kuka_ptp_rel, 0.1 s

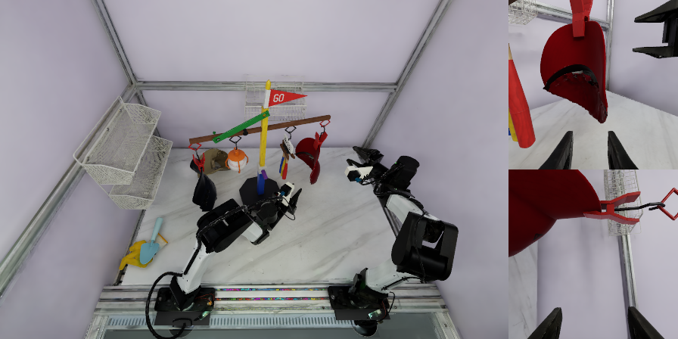R joints -22 89 54 30 -55 -87, 444 -326 275, 83 56 -6, 12 -6 99, 61. L joints -51 126 55 79 -10 2, 364 -108 159, 74 -65 14, -66 -75 1, 34. Camera -130 74 885, 64 -2 -77, -1 -100 1

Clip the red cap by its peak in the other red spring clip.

R: GRIP(62.1)
L: PTP_REL {A1 0.02, A2 0.03, A3 0.06, A4 0.00, A5 0.02, A6 0.00}
L: GRIP(33.8)
